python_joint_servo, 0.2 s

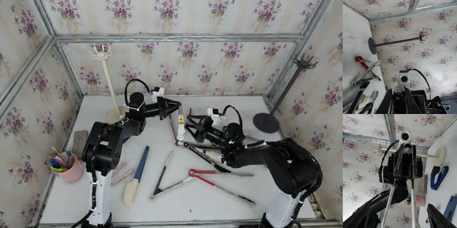R joints 24 106 43 70 -36 86, 384 -25 217, 50 86 9, 17 1 -99, 77. L joints -15 126 79 50 62 -85, 482 20 220, 23 -97 3, -14 -1 99, 18. Camera -119 70 875, 64 -3 -77, -2 -100 2
right.servo_j([0.412, 1.856, 0.744, 1.221, -0.620, 1.507])
right.gripper.move(0.077)
left.servo_j([-0.264, 2.196, 1.382, 0.869, 1.076, -1.482])
left.gripper.move(0.018)

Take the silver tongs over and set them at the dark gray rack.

right.servo_j([0.468, 1.867, 0.851, 1.055, -0.526, 1.538])
left.servo_j([-0.264, 2.196, 1.383, 0.870, 1.076, -1.483])
left.gripper.move(0.000)
